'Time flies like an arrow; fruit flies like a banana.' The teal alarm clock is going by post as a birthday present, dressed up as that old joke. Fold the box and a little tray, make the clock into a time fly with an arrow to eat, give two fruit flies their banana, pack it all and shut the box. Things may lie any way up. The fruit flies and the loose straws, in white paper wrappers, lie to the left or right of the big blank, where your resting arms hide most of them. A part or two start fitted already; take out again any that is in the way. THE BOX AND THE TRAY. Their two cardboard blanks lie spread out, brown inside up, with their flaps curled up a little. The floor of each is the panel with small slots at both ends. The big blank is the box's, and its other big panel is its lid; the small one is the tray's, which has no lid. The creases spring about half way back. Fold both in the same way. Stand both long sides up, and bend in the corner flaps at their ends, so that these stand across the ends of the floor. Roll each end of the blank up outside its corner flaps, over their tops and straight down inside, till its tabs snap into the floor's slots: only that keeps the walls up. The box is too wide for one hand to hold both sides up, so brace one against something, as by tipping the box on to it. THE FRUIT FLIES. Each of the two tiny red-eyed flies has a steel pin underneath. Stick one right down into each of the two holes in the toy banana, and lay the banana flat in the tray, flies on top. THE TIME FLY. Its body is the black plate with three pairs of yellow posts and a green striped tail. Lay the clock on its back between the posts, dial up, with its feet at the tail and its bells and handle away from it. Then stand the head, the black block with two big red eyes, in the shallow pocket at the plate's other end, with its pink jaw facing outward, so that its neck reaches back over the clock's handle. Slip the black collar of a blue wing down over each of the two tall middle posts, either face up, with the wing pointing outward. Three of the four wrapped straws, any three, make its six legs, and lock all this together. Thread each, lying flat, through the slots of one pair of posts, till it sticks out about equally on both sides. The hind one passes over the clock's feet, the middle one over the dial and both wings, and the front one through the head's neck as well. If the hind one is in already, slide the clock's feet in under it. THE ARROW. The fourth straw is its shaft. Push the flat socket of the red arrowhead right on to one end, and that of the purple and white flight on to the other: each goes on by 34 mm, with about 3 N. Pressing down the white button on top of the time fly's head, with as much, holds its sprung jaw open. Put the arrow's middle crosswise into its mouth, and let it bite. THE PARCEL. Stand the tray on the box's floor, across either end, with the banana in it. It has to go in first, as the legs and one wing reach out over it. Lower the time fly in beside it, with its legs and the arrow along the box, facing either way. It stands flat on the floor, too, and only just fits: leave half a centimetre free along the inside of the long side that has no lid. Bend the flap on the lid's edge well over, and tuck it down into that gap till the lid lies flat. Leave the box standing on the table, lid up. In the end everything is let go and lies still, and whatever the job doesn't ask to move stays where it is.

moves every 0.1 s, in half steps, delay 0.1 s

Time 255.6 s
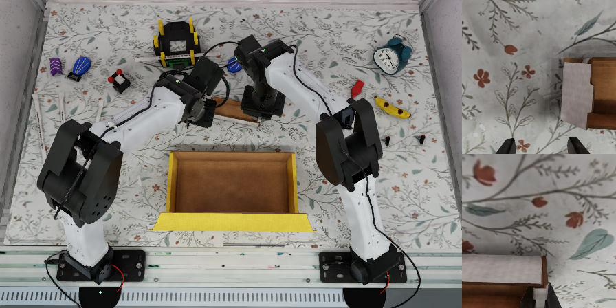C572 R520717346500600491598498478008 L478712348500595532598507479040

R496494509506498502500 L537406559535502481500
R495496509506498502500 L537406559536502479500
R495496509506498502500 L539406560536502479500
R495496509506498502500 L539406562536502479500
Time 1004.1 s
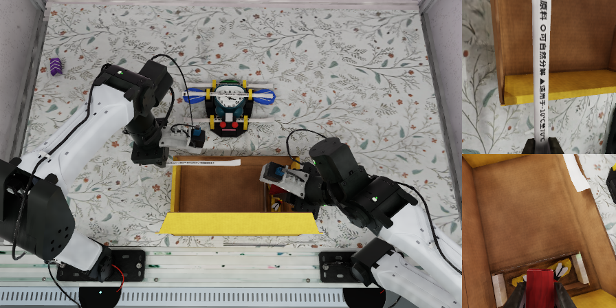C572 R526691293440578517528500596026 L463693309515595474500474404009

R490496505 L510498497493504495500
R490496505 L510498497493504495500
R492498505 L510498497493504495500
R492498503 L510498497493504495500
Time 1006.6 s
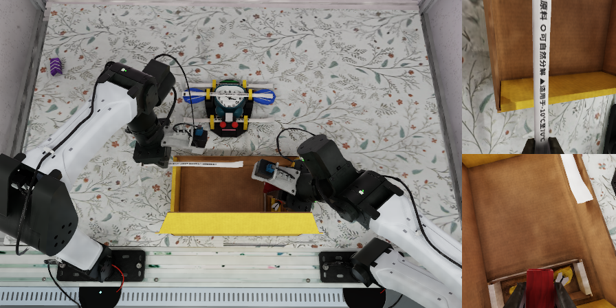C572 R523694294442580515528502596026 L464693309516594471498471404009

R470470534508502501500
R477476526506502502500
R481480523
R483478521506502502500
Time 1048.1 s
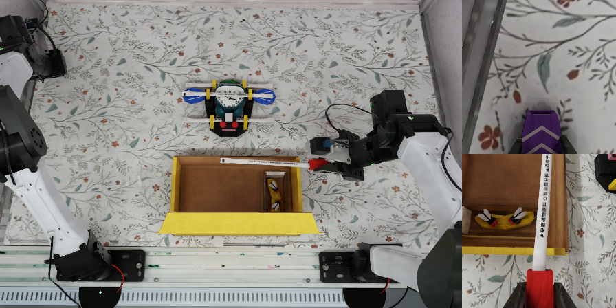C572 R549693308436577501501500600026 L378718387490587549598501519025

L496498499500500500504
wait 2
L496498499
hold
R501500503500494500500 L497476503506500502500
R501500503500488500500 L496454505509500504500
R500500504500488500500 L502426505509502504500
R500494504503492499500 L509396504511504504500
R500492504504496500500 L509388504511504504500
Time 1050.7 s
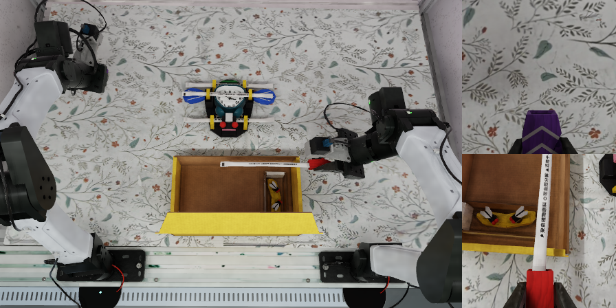C572 R549694309436577498496500600026 L419700368510587549597502476026

L584470436503534497500
L583470433503534497500
L581474428503534497500
L578476423501534496500
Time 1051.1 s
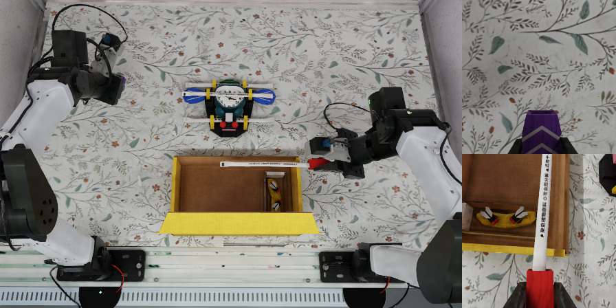C572 R549693309436577498496499600026 L431697360517587547592503461026

L577476422501534496500
L574476419501534496500
L553482439501524496500
L549484437501526496500
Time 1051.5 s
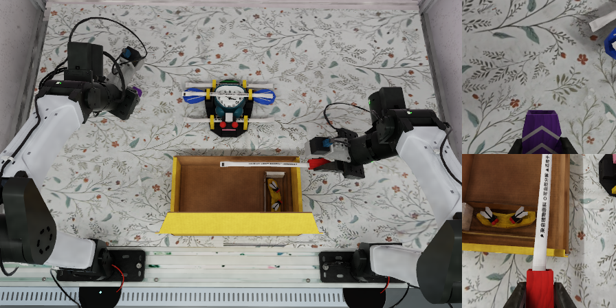C572 R549693309436577498496499600026 L442694350524587544585503448026

L553486433499526497500
L565486418499532497500
L553484434500526496500
L545484432500526496500
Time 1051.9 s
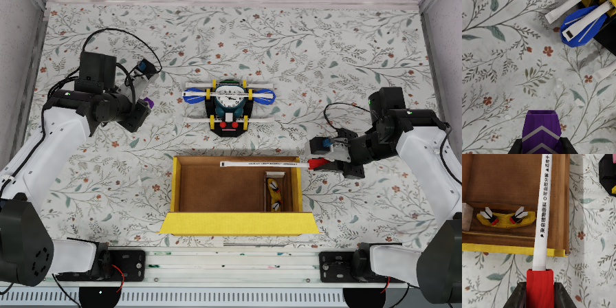C572 R549693309436577498496500600026 L450693342529587540578503438026

L545486425500526496500
L554488409499532497500
L545488427499526497500
L540488429499526497500
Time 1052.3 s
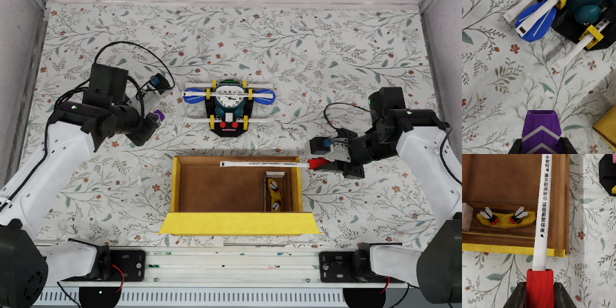C572 R549693309436577498496500600026 L456691335533587537572503430026

L540492423497528497500
L546490406497532497500
L537490424498526495500
L533490425497526497500
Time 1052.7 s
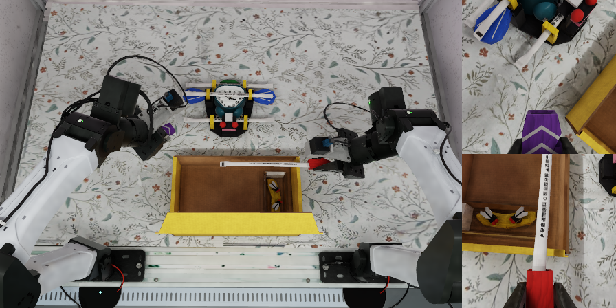C572 R549693309436577498496500600026 L464689324538587532561503421026

L533492418497528497500
L539494403496532499500
L528494421497526497500
L523494421497526497500
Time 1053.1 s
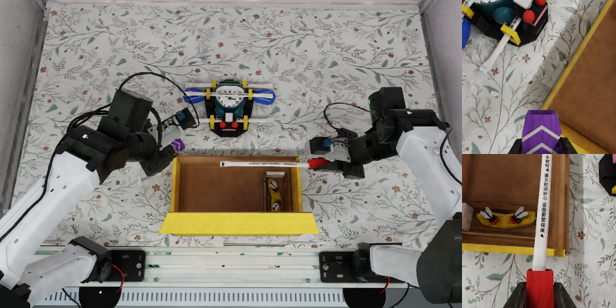C572 R549693309436577498496500600026 L470687314542587527550503413026

L522496420494526498500
L524498413494530498500
L522496420494528498500
L515510433494522498500
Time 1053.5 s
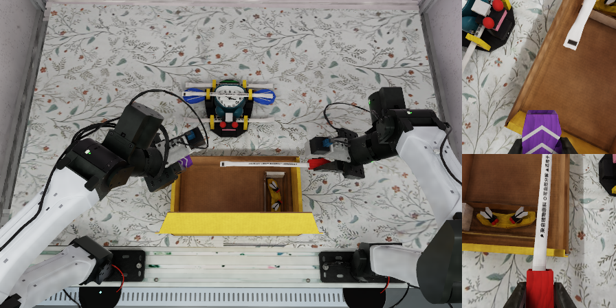C572 R549693309436577498496500600026 L474685306544587522541502409026

L510520444496516499500
L508524452496514499500
L506518462497512497500
L508512473500508494500
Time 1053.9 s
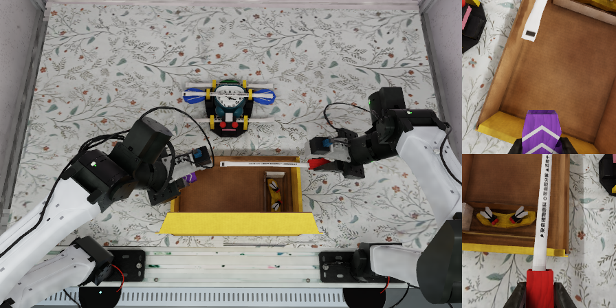C572 R549693309436577498496500600026 L476688298545588515531501405026

L509510476500508494500
L509508476502508494500
L510508478503508493500
L510508480503506493500
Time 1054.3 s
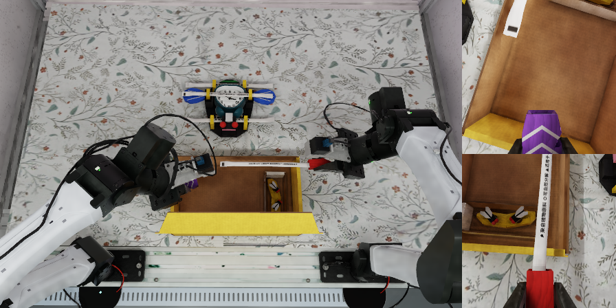C572 R549693309436577498496500600026 L477690296544589513528500404026

L506504485500504494500
L504500489500502494500
L504498491500502494500
L504498491500502494500
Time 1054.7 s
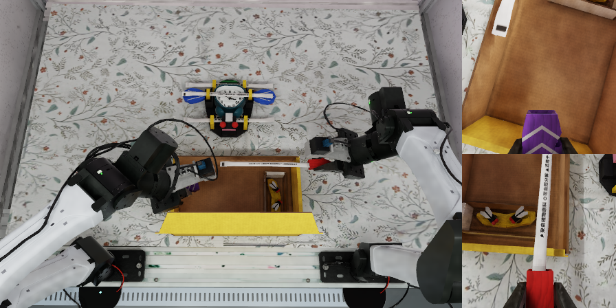C572 R549693309436577498496500600026 L477691294545588513526501403026

L504498491500502494500
L504498491500502494500
L504498491500502494500
L504498491500502494500
L503498493
L504500495
L503500497
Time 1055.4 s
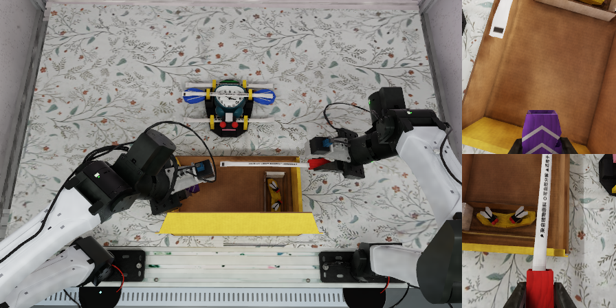C572 R549693309436577498496500600026 L478691294547587513526501403026

hold
hold
hold
hold
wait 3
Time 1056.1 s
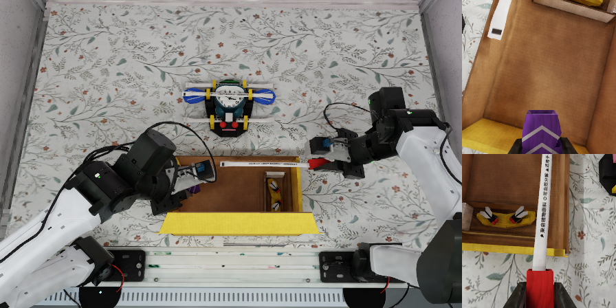C572 R549693309436577498496500600026 L478691293547587513525500403026

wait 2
L510504512
L521506523
L519506522
L524502528
L527492531
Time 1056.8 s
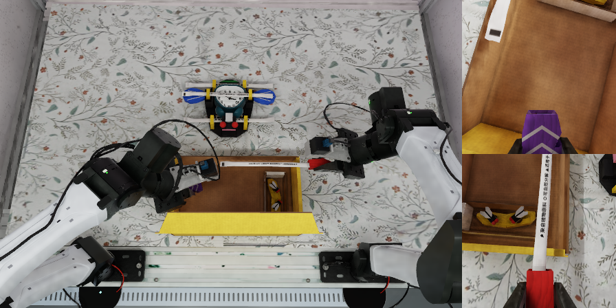C572 R549693309436577498496500600026 L479693294547588511525499403026

L530490535506500496500
L524488528506500496500
L521488525506500496500
L521488525
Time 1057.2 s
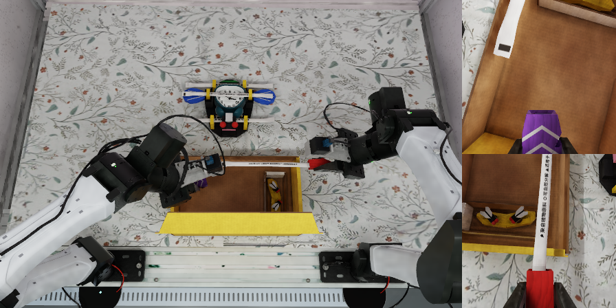C572 R549693309436577498496500600026 L482694297547588512525499403026

L522488526
L522490526
L522490526
L519490524
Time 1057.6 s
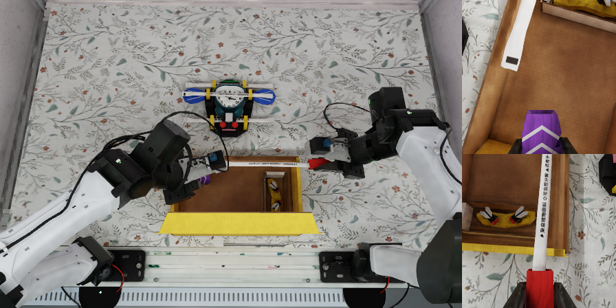C572 R549693309436577498496500600026 L484694299547587512525500403026

L516488521
L511488515
L510488514
L508490512
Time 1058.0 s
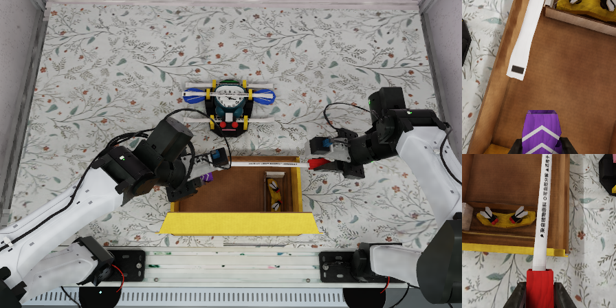C572 R549693309436577498496500600026 L485694301548587512525500403026

L508490512
L508490512
L508490512
L508490512
L507492511
L504496506
hold
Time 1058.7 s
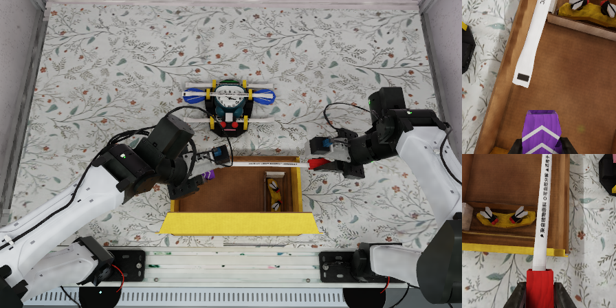C572 R549693309436577498496500600026 L486693302548587513525500403026

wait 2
L504500506500496500500
L509500510500492500500
L508500512500492500500
L510500514502490501500
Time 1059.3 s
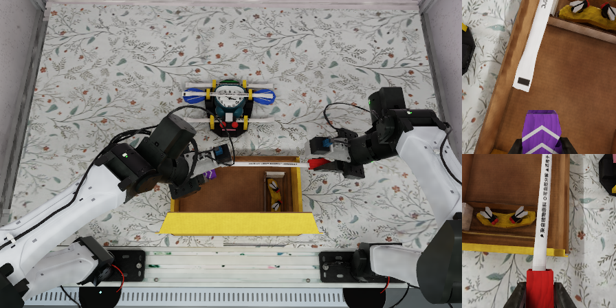C572 R549693309436577498496500600026 L487693302548587513526499404026

L508502518502488501500
L507502515502490501500
L503500514502492501500
L500498511504494501500
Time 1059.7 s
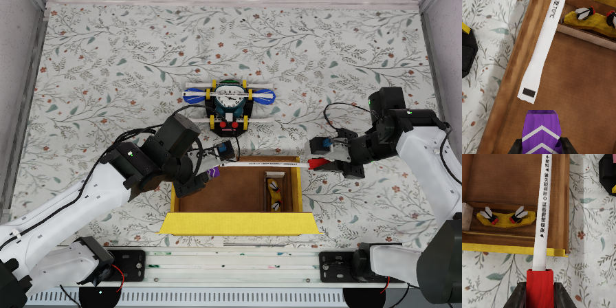C572 R549693309436577498496500600026 L488693303548586514530499405026

L499498508
L497500507
L497500507
L495500507
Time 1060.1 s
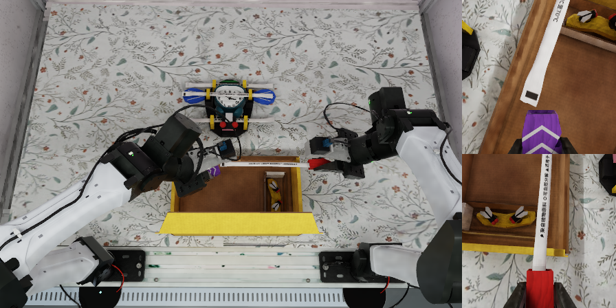C572 R549693309436577498496500600026 L489693304548586515531499405026

L496500505
L496500505
L496500505
L496500505
L496500505
L496500505
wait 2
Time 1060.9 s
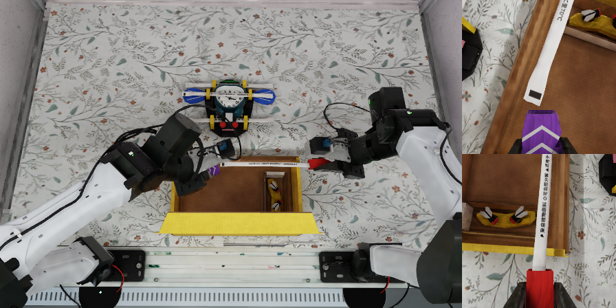C572 R549693309436577498496500600026 L488693304548587516532500405026

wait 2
L502500505
L503498510
L504498512
L507498515
L508500514
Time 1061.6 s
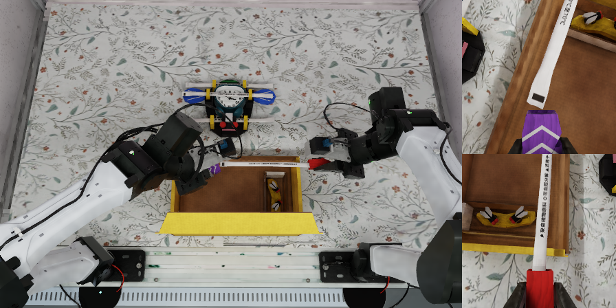C572 R549693309436577498496500600026 L489693305548586517532501405026

L507502515
L508502514
L508502514
L504500512
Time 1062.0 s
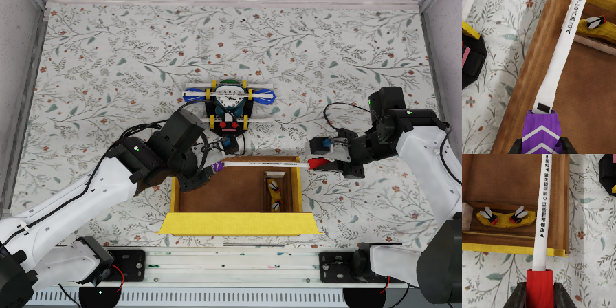C572 R549693309436577498496500600026 L490693306547587516532500405026

L503500510
L500500506
L500500506
L500500506
L500500506
L500500506
L498502506
L498502506
hold
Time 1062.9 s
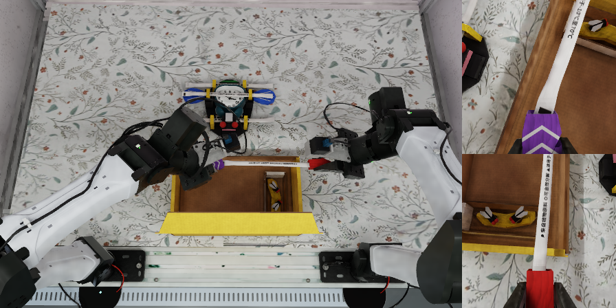C572 R549693309436577498496500600026 L491693307547587517532500405026

hold
hold
hold
hold
hold
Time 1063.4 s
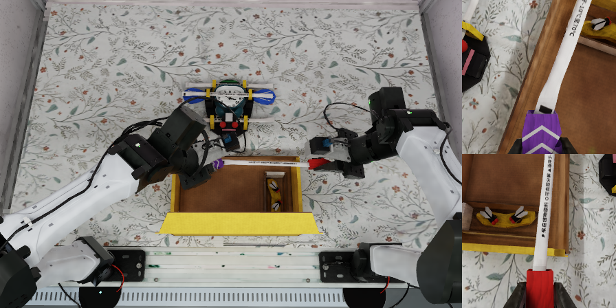C572 R549693309436577498496500600026 L490693308547587517532501405026

hold
L509498499498510499500
L515500501498518499500
L516500502498526499500
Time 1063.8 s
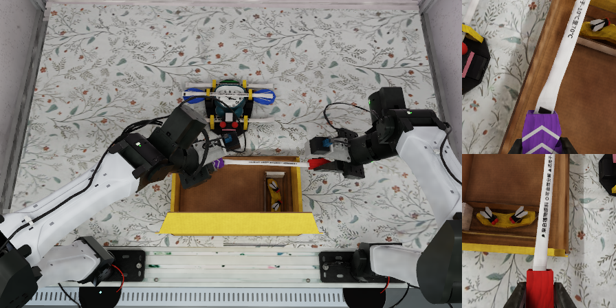C572 R549693309436577498496500600026 L491693309548586516530501405026

L514504497497530501500
L519502490498534499500
L522500487498534499500
L527498485497534497500
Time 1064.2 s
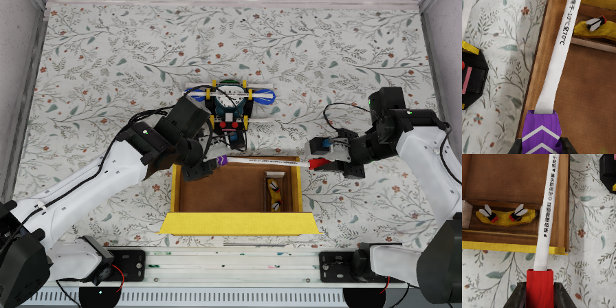C572 R549694309437578498496500600026 L493694311548587510518502402026

L528496483497532497500
L528496483495528496500
L526496482495522496500
L526496482495518496500
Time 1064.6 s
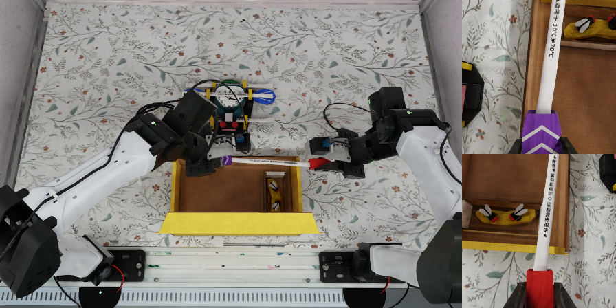C572 R549694309437578498496500600026 L496694311548587505506502400026

L526498482495516496500
L524496481495514496500
L520496480495512496500
L514496480495510496500
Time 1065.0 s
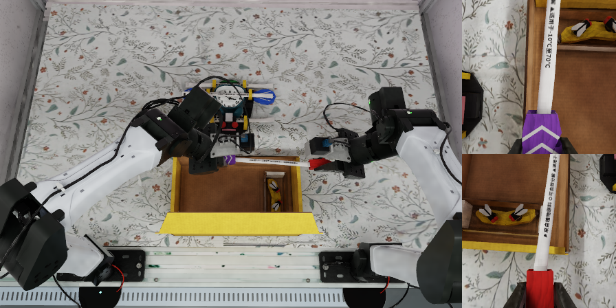C572 R549694309437578498496500600026 L498694312548587502501502400026

L514496480495508496500
L514496480495508496500
L514496480495506496500
L514496480495506496500
L514496480495506496500
L514496480495506496500
L514496480495506496500
L513496482495506496500
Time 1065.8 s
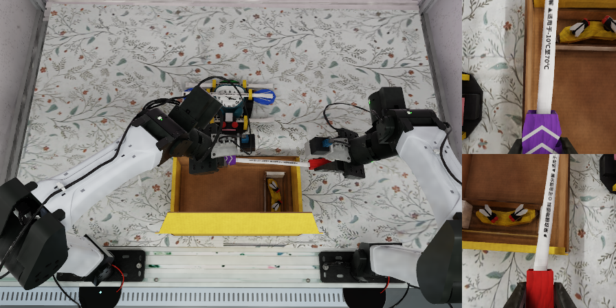C572 R549694309437578498496500600026 L498694311548588502500502400026

L514496486496506494500
L512494492496504494500
L513494494498504493500
L512494496498504493500
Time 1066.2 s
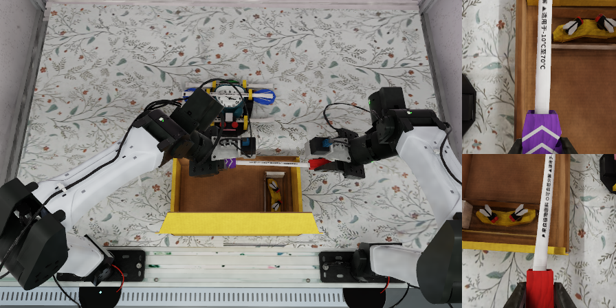C572 R549694309437578498496500600026 L498694310547588500499500400026

L512494496498504493500
L512494496498504493500
L512494496500504494500
L514494497500504494500
L513494499500502494500
L513494499500502494500
L513494499500504494500
L516494497500502494500
L520494499500502494500
L522494500500502494500
L522492500500502494500
L521492501501502492500
L520490503503502493500
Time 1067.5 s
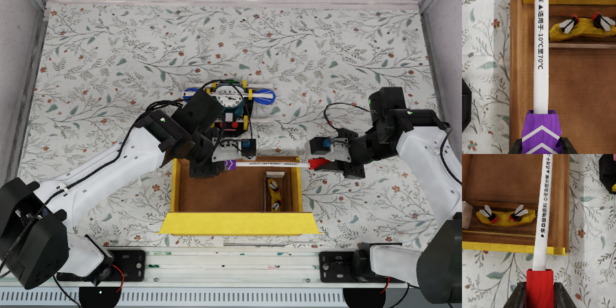C572 R549694309437577498496500600026 L498695309547589498498499400026

L519490505503502493500
L519490505503500493500
L519490505503500493500
L519490505503502493500
L519490505503502493500
L519490505503500493500
L519490505504500491500
L519490505504502491500
L519490505504502491500
L516492504503500493490
L509494504501500496490
L503498503
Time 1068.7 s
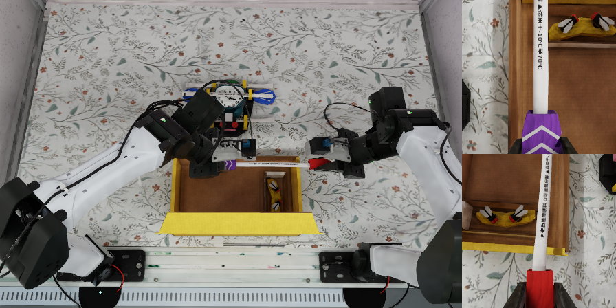C572 R549694309436577498496500600026 L498695308546589498498499400026

L499500502501500498490
L499500504
L499500504501500498506
R504502500 L500498504
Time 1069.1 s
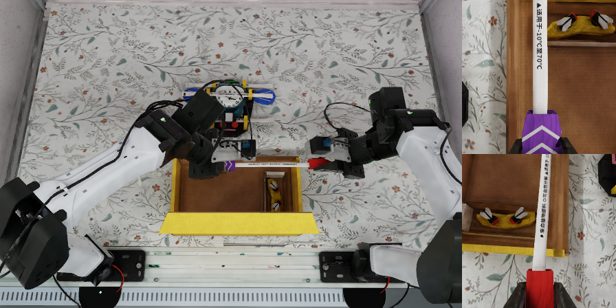C572 R549693309436576498496500600026 L497695308546589497498498400026

R504502500 L500498504
R504502500 L500498504
R504504500 L502498505
R504504500 L502498505503500499516
R504504500 L502498505503500499516
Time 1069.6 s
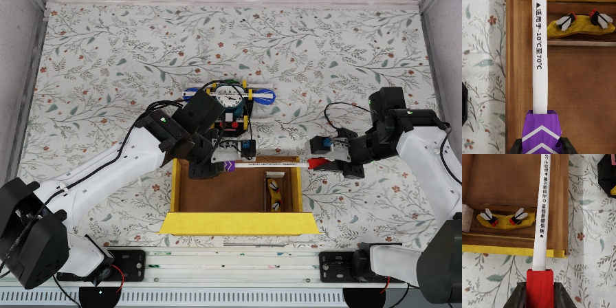C572 R549693309435576498496500600026 L497695308546589497498498400026

R507506498 L500498506503500499510
R517512500500500489500 L491504507
R517512500498500489500 L489506507
R517512500500500489500 L487506506
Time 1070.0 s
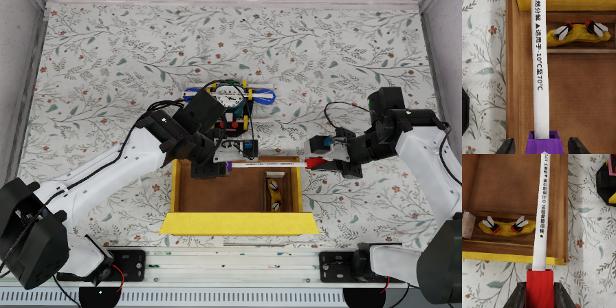C572 R547692309432574498496499600026 L499694308548588497497498400041

R517512500498500489500 L487506506500496504500
R517512500499500487500 L485508507500496504500
R519514501499500487500 L485508507500496504500
R519514501499500487500 L485508507500496504500
R519514501499500487500 L485508505502496507500
R517514500499500487500 L485508505502496507500
R519514501499500487500 L483508506502496507500
R519514501501500487500 L483508506502496507500
R517512500501500487500 L483508506502496507500
R517514500499500487500 L483508506502496507500
R517514500499500487500 L483508506502496507500
R517514500499500487500 L483508506502496507500
R519514501499500487500 L483508504502496507500
R519512501499500487500 L486508503500496506500
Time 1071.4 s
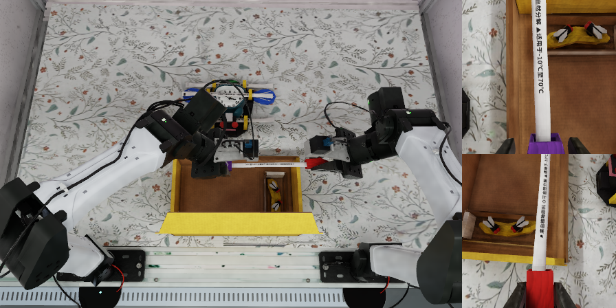C572 R547692309432574497496499600026 L500694308549587497496499400041

R516512502500500489500 L487508501500496506500
R515512501500500489500 L487508501
R515514501500500489500 L487508499
R515514501500500489500 L489508500
